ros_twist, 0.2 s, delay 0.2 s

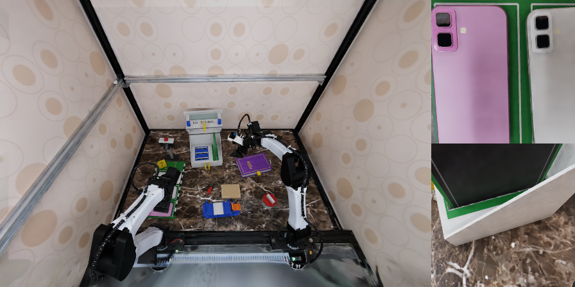R 477 -55 116, 19 70 -69, 97 -23 4, 94. L 172 318 85, 13 31 -94, 99 -8 11, 88. Camera -130 60 887, 64 -1 -76, -1 -100 0

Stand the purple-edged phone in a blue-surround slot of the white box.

right_twist: {linear: {x: 0.000, y: 0.000, z: 0.000}, angular: {x: 0.00, y: 0.00, z: 0.00}}
right_gripper: {position: 0.094}
left_twist: {linear: {x: 0.002, y: 0.008, z: -0.002}, angular: {x: 0.00, y: -0.02, z: 0.04}}
left_gripper: {position: 0.088}
